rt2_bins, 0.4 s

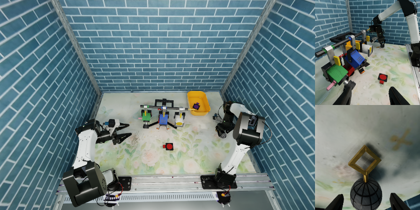R 293 -424 39, -27 -7 -96, 38 -92 -4, 66. L 217 209 247, 33 -94 -12, -94 -34 1, 55. Camera -127 61 877, 64 -2 -77, -2 -100 1

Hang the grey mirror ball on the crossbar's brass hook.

0 126 128 120 128 128 128 69 128 128 128 128 128 128 103
